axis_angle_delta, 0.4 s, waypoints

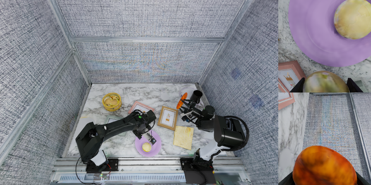R 364 -247 178, 64 77 0, 3 -3 100, 80. L 178 41 108, 12 -13 -98, -67 72 -18, 58. Camera -125 71 886, 65 -1 -76, -1 -100 0

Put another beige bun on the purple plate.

right position: 0.0 0.0 0.0; rotation: 0.11 -0.02 0.99 0.1; gripper: 7.8
left position: -1.9 -1.7 -1.7; rotation: -0.43 -0.08 -0.90 7.3; gripper: 5.2
